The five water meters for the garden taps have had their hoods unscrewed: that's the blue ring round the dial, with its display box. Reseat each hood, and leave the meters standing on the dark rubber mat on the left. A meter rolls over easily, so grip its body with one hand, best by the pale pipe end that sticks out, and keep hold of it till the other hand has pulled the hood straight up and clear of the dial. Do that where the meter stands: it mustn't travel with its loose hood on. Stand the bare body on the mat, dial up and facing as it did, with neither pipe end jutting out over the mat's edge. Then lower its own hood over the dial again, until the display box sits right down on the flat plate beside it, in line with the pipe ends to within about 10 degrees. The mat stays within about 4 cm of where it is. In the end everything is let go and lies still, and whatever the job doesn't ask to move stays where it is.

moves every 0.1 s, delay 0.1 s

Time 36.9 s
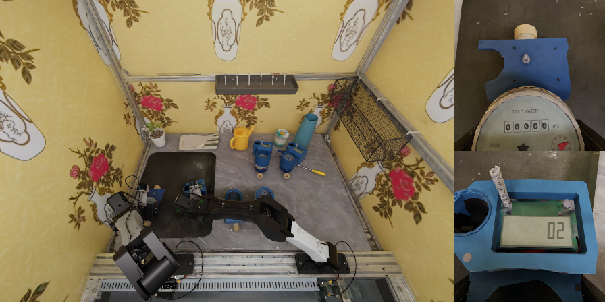C550 R461716353482572567596498528086 L407713341498580560600502502078

R498508500 L498507501
R498507500 L498507501
R498506500499500502514 L498507501500500500514
R499506499 L498507501500500500512
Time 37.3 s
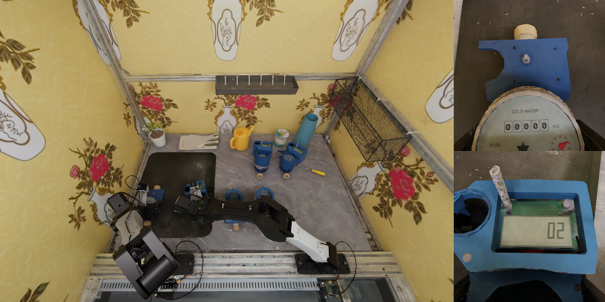C550 R461718353482571568596499528086 L407713342498580560600502502078

R499505499 L498508500499500500510
R500504499 L504518488492498497500
R500504499 L504520484490497497500
R500505499 L504518483490496497500
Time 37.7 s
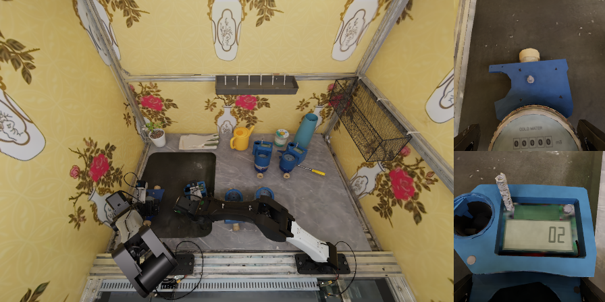C550 R461718353481571568596499528087 L406710346497574567600505499088

R500502499 L504515484490496497500
R500499499 L504510486491497497500
R500493498 L504504487493498497500
R501486497 L504498488494499497500
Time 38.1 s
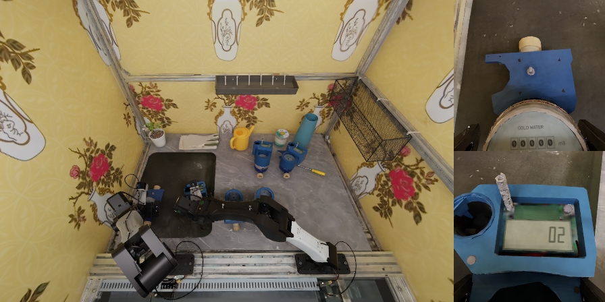C550 R461718353481571568596499528087 L406713344496577564600504501088

R501476496 L504488486496499498500
R502466494 L503478486
R502458493 L503469486
R503454490 L506468485
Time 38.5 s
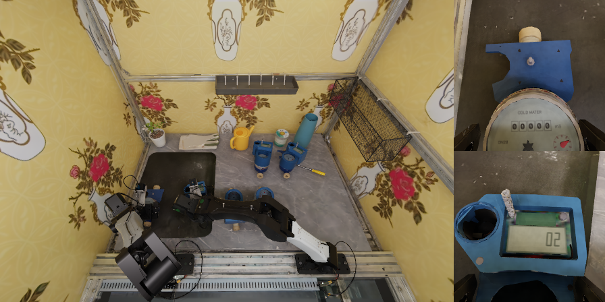C550 R461713353481571568596500528087 L406710341495579562600504502088

R506459491 L512469487498499497500
R511466493497501498500 L520471489497498496500
R524475504496502496500 L535472490496496494500
R533479513496503496500 L546473491495492493500
